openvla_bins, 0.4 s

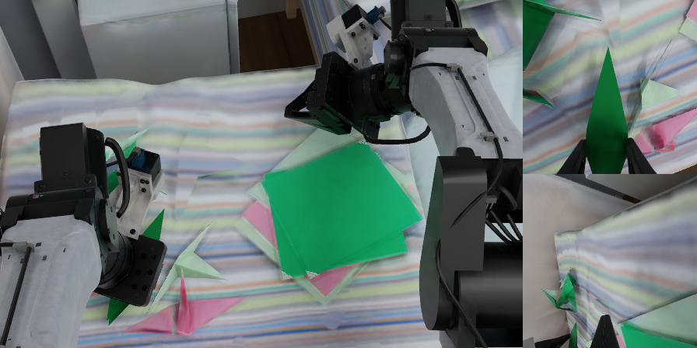R 39 -75 888, -74 12 66, 65 39 66, 0. L -141 105 813, 9 26 96, 95 27 -17, 39. Camera 810, 0 -48 -87

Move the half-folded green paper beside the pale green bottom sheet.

128 128 128 128 128 128 0 128 128 128 129 128 127 88
